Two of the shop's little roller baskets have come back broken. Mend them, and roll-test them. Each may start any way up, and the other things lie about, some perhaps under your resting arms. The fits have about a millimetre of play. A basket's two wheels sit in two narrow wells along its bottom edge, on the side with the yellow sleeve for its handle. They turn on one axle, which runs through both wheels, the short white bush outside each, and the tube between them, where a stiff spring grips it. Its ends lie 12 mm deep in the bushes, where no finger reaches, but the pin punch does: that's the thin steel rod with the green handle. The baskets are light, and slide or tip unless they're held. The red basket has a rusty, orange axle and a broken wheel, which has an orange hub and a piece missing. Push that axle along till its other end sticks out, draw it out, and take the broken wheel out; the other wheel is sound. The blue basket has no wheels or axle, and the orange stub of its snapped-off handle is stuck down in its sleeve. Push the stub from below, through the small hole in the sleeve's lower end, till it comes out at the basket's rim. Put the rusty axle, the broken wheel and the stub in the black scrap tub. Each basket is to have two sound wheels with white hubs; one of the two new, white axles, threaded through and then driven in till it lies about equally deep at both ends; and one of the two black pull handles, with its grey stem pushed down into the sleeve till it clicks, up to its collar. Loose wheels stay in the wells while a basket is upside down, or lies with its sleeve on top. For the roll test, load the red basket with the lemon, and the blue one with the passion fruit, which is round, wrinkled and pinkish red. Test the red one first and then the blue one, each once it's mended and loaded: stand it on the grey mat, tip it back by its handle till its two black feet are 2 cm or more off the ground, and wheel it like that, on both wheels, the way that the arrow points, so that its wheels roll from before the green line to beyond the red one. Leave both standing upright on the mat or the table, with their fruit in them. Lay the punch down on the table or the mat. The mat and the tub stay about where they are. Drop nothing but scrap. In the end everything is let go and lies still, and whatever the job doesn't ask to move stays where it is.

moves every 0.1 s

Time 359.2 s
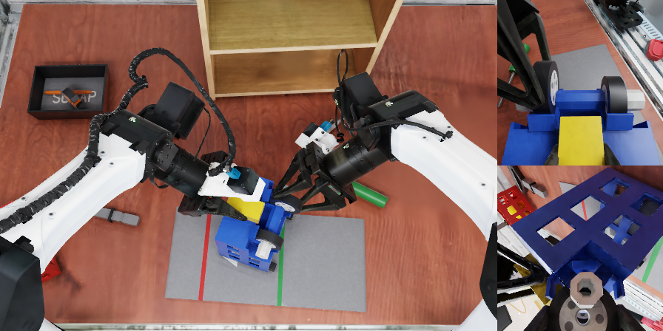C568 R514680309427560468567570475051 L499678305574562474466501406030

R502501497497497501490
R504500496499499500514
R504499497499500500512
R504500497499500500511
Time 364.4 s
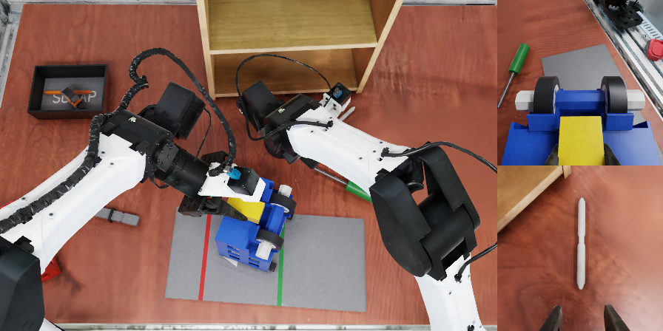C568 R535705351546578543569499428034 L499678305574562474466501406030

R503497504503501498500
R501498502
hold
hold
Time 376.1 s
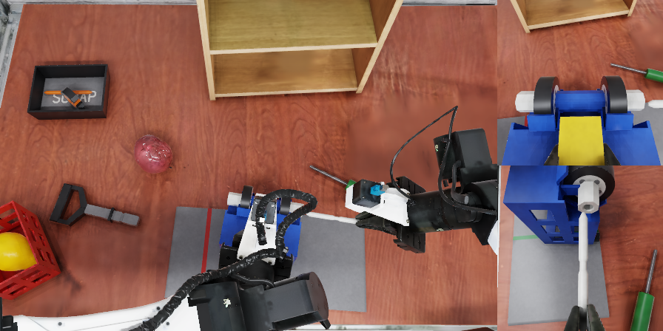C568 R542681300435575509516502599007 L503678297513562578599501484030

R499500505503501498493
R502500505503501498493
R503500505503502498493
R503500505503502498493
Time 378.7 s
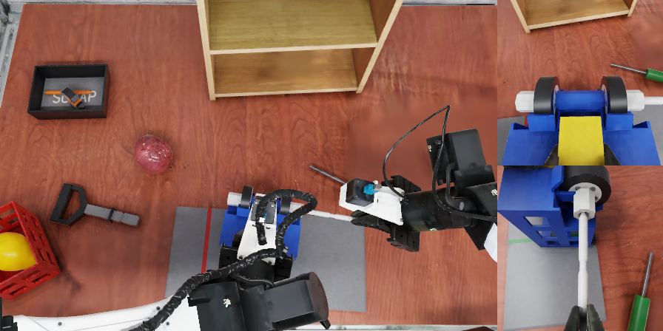C568 R541681302436576512517500598007 L503678297513562578599501484030

R488501507500502500493
R484501506
R482500507500500501493
R487500506
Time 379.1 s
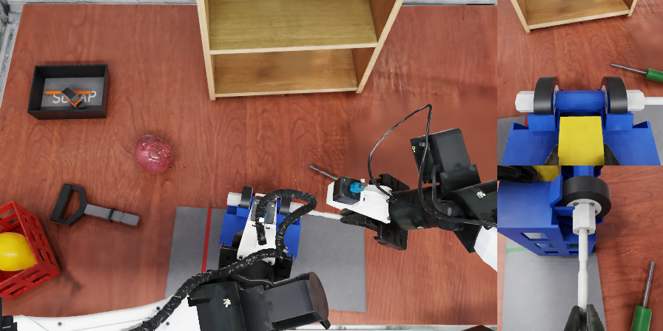C568 R536681302436576512517499598007 L503678297512562578599501484030

R488500505
R489500505
R488499505
R492499505
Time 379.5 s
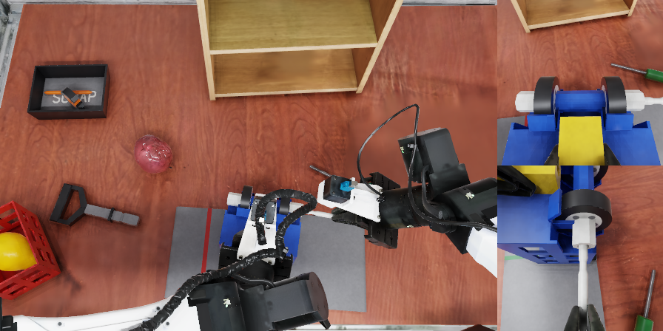C568 R533681303436576512518499598007 L503678297512562578599501484030

R492500504
R491499503
R490499503500499500493
R490499503
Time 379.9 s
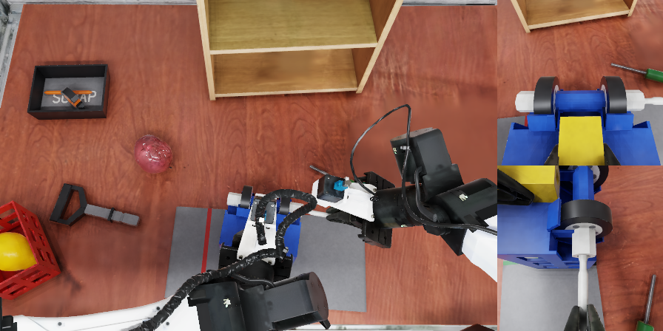C568 R531681303436576512518499598007 L503678297512562578599501484030

R492500502
R494499502
R497499502
R497499501
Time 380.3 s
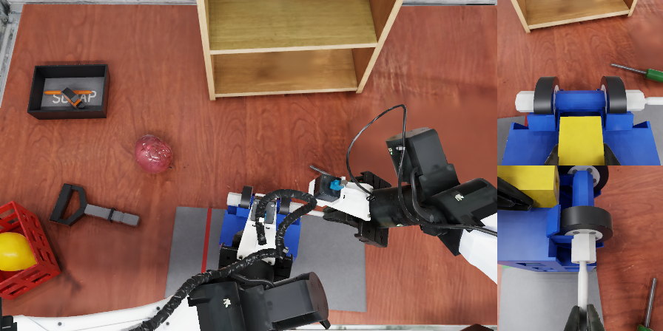C568 R530681303435575513518499598007 L503678297512562578599501484030

R497499501
R497499501
R498499501
hold
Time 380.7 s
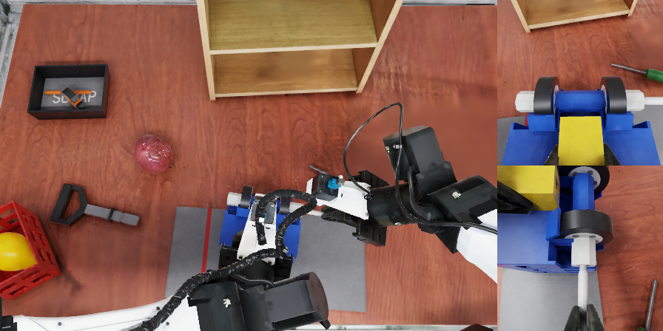C568 R529681304436576512517499599007 L503678297512562578599501484030

hold
hold
hold
R500500501500499500514
R500500501500499500512
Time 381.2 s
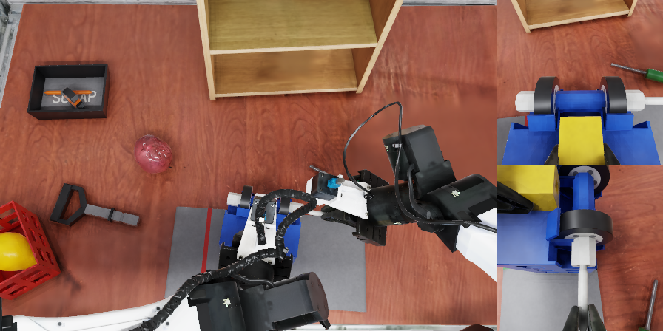C568 R529682304436576511517501599014 L503678297512562578599501484030

R500500500501499500510
R500498501
R500497502
R500497502
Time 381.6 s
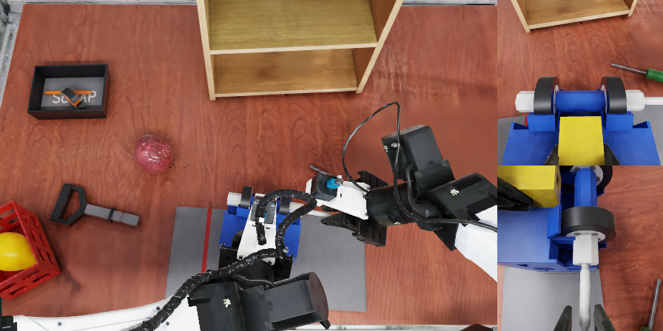C568 R529682303436576510517501599019 L503678297512562578599501484030

R502498501503500506500
R505499501503501512500
R506501499503501517500
R507503497503500519500
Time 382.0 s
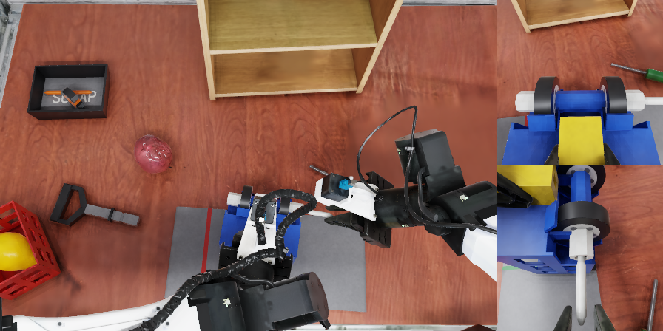C568 R531683304430570512518501598019 L503678297512562578599501484030

R502501497503499516500
R501499498504498516500
R502498498505498518500
R503499497504499515500
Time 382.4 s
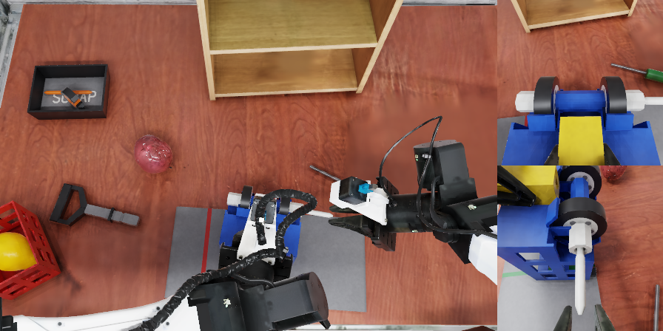C568 R533684303421559514519502598019 L503678297512562578599501484030

R500498496503499511500
R496496498503498507500
R497497498502499505500
R498500497500499503500
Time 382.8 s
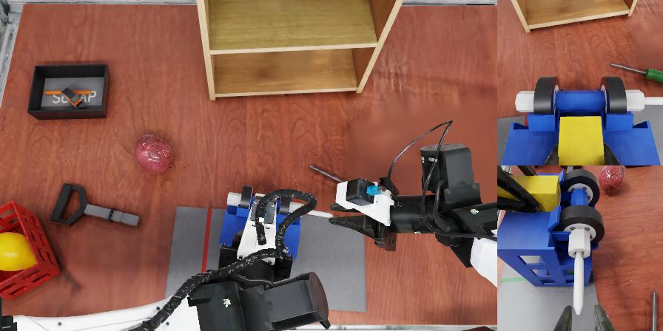C568 R532682304417554515518499598019 L503678297512562578599501484030

R500502496
R500503496
R501503496
R501503496
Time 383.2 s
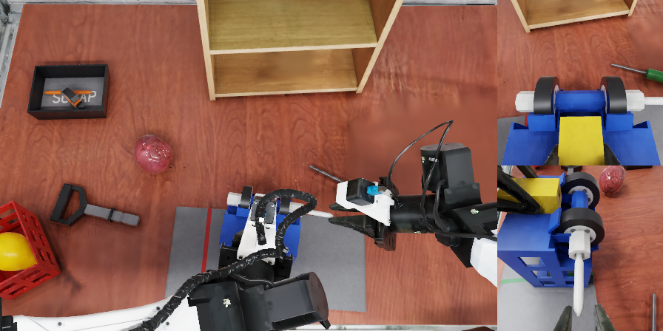C568 R532682304416553515517499599019 L503678297512562578599501484030

R501503496
R500503497
hold
hold
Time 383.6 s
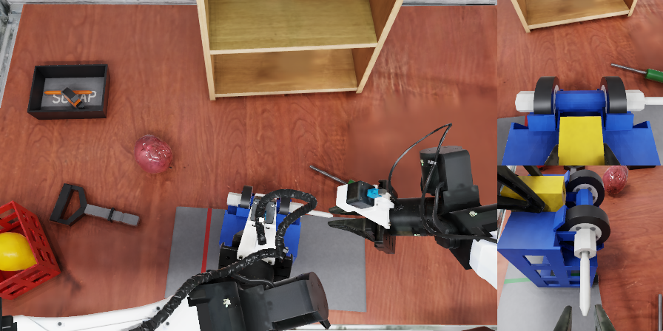C568 R532683303416552514517500599019 L503678297512562578599501484030

hold
hold
R501500500500501500486 L500501500
R501500500500501500486 L500502500
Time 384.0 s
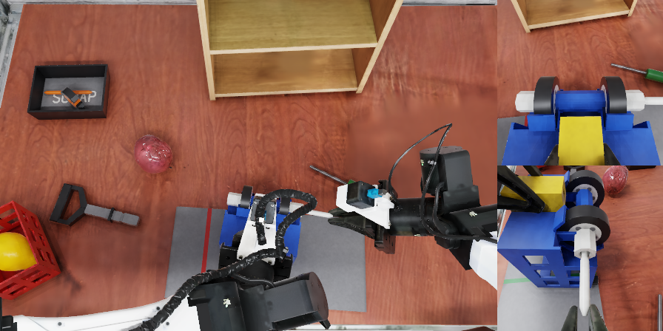C568 R532683303416552514517500599009 L503678297512562578599501484030

R500500500500501500495 L500503500
L500504500
R501499501 L500504500
R502498503498501500500 L500504500
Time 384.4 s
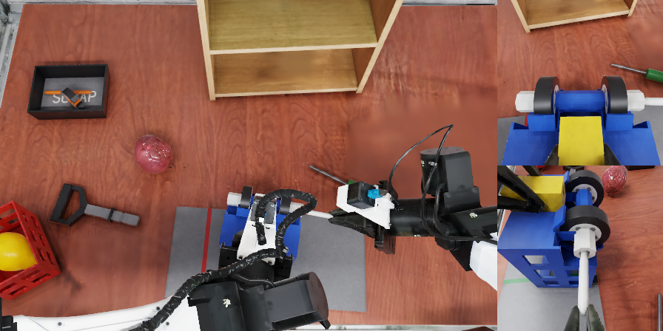C568 R532683303416552514517500599007 L503678297512562578599501484030

R501496510499504500500 L503504500500501499490
R499495518500507500500 L505503499499502498490
R484494516501505500500 L505503499
R469493515503502501500 L505503499
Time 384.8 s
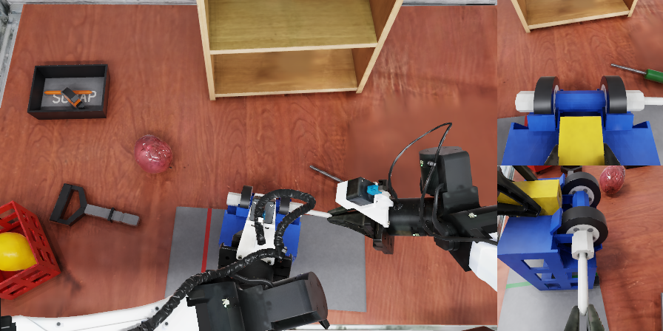C568 R530683303416552515519504598007 L503678297513561578599500484030

R467493515505500500500 L505503499
R470495511503499501500 L505503499
R471496507502498501500 L508503498
R476496506 L511503498499503499490
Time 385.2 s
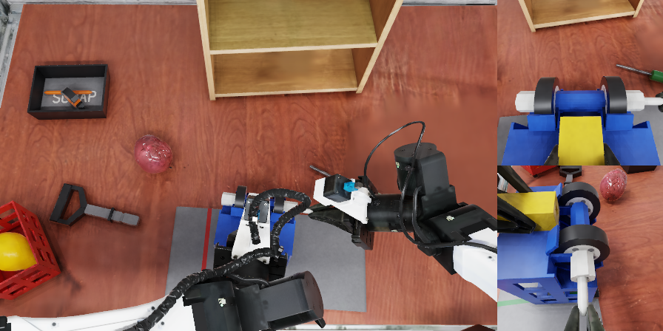C568 R523683305416552515519502598007 L501678297511561578599500486030

R482496505 L512503498499504499490
R496496502501499500507 L512503498499504499490
R506495501501499499507 L512503498499504499490
R509495500501499499505 L512503498499504499490
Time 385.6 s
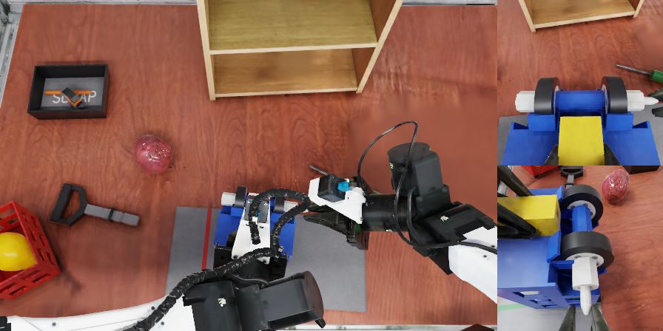C568 R523683304416552514519503598013 L501678297511561578599500486030

R511494499 L512503498499504499490
R507493500502498500487 L512503498499504499490
R502493500503498500487 L512503498499504499490
R499494501502498500500 L512503498499504499490
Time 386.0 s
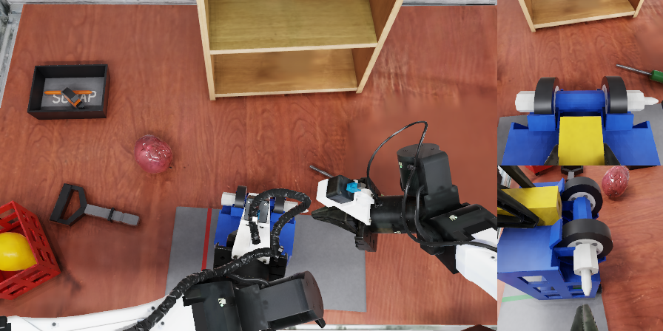C568 R525683304416553514519504598000 L501678297511561578599500486030

R499494503503498500500 L512503498499504499490
R499494503503498500500 L512503498499504499490
R499493504503499500500 L512503498499504499490
R495493505503499500500 L512503498499504499490
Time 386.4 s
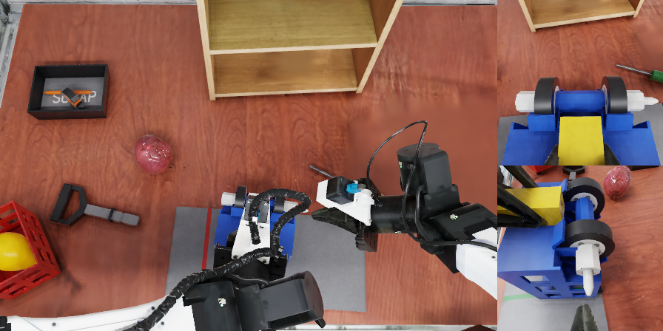C568 R525683304416553514518503598000 L501678297511561578599500486030

R491494505 L512503498499504499490
R489497504 L512503498499504499490
R487499504 L512503498499504499490
R487500507 L512503498499504499490
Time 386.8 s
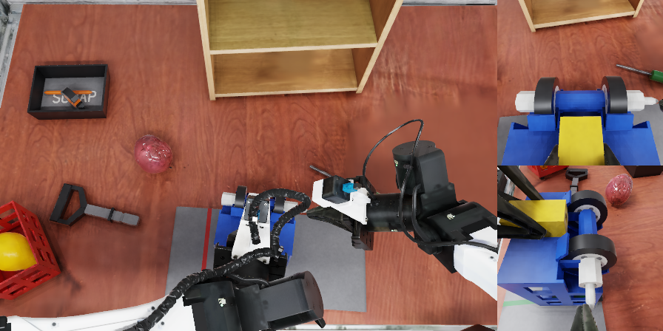C568 R523681303415552512516502599000 L501678297511561578599500486030

R487501509 L512503498499504499490
R491503509500503499500 L509502499500503500490
R495503508500503499500 L506500499500503501490
R504503507501503499514 L506500499
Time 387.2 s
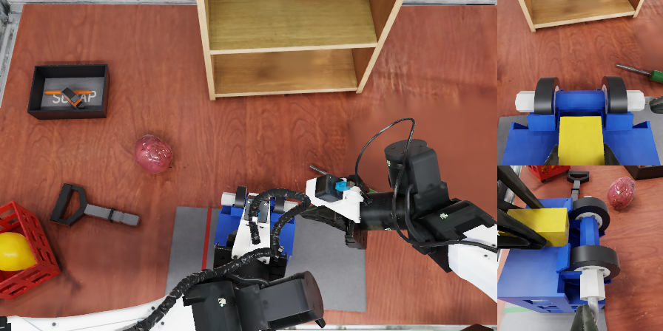C568 R520681303415551511515503599001 L501678297511561578599500486030

R510503506501503498514 L507501499
R516499505502503498517 L507500499
R520496508503504497507 L507500499
R520493508504504497500 L507500499
